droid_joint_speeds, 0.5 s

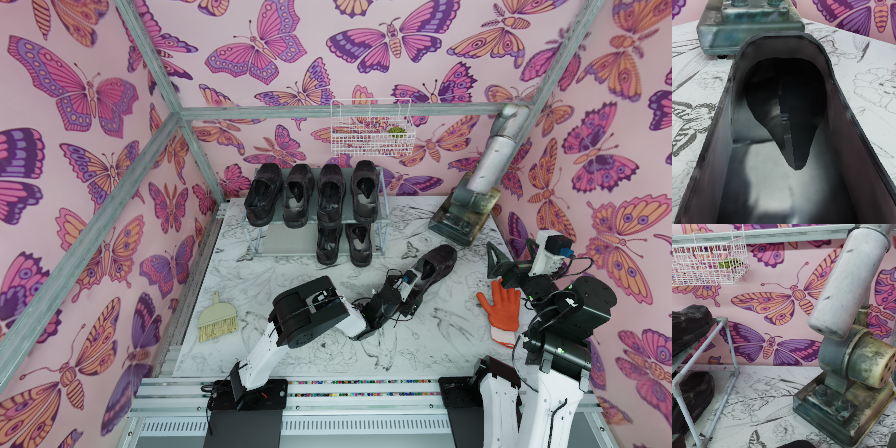R joints -30 25 41 -18 -35 0, 233 -326 351, 99 10 -4, 9 -99 -3, 92. L joints -64 126 57 54 -15 -4, 280 -168 72, 65 -72 -26, -74 -67 1, 75. Camera -127 65 868, 64 0 -77, -1 -100 -1

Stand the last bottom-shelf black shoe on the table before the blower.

[0.00, 0.00, 0.00, 0.00, 0.00, 0.00, 0.00, 0.00, 0.27, 0.04, 0.03, 0.01, -0.02, 0.64]
